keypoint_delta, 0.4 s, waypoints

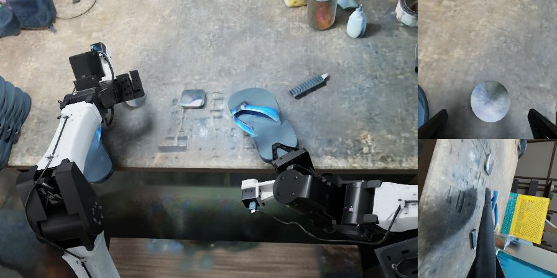R 0 719 288, -38 43 82, -21 -90 38, 11. L -392 767 523, -8 75 66, 99 -1 14, 93. Camera 1031, -18 90 41, 98 20 0

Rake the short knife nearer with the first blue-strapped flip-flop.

R489490498502478514509497505 L504514498505509490496508490
